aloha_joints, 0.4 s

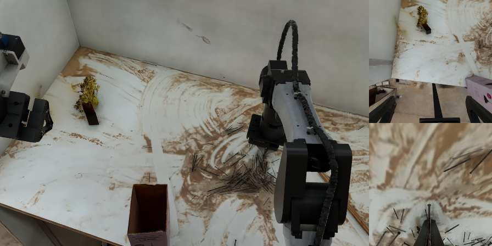R joints 9 145 127 -71 1 15, 488 -158 15, 2 -1 -100, -12 -99 1, 5. L joints 13 77 97 -83 7 12, 278 272 311, 47 -1 -88, -2 -100 0, 93. Camera -40 -59 823, 57 11 -81, 19 -98 0
[0.220, 1.347, 1.694, -1.447, 0.116, 0.208, 1.00, 0.152, 2.539, 2.221, -1.238, 0.013, 0.270, 0.06]

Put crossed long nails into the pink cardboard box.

[0.220, 1.347, 1.694, -1.447, 0.116, 0.208, 1.00, 0.273, 2.127, 2.031, -1.364, -0.034, 0.327, 0.00]
